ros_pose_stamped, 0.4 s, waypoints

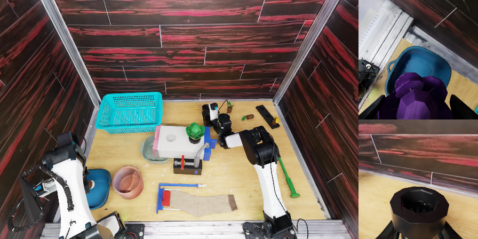R 593 -105 67, 92 36 -15, 37 -93 -2, 44. L 127 443 201, -6 41 -91, 84 51 17, 86. Camera -117 52 882, 63 0 -78, -1 -100 -1
right_pose: {position: {x: 0.5934, y: -0.1046, z: 0.0673}, orientation: {x: -0.746, y: -0.136, z: -0.639, w: 0.127}}
right_gripper: {position: 0.0437}
left_pose: {position: {x: 0.1273, y: 0.4430, z: 0.2012}, orientation: {x: -0.467, y: -0.859, z: -0.169, w: 0.128}}
left_gripper: {position: 0.0856}

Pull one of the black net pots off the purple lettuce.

right_pose: {position: {x: 0.5942, y: -0.1086, z: 0.0675}, orientation: {x: -0.742, y: -0.133, z: -0.646, w: 0.117}}
right_gripper: {position: 0.0000}
left_pose: {position: {x: 0.1195, y: 0.4710, z: 0.1888}, orientation: {x: -0.392, y: -0.888, z: -0.135, w: 0.199}}
left_gripper: {position: 0.0445}
